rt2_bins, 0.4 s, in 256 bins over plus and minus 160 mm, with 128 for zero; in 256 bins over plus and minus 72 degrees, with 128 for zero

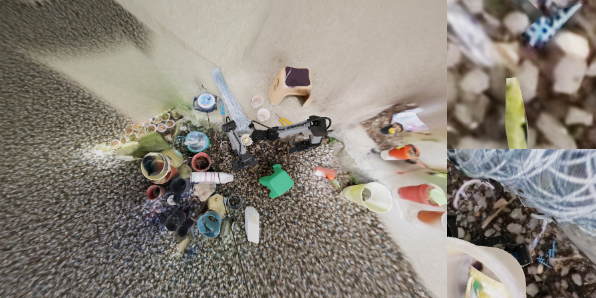R 196 162 293, 41 34 -85, 42 -89 -16, 6. L 150 236 15, 19 -37 -91, -73 -67 12, 9. Camera -78 473 1327, 22 -6 -97, -28 -96 0

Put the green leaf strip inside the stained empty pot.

0 128 128 128 128 128 128 255 125 134 159 124 132 138 232
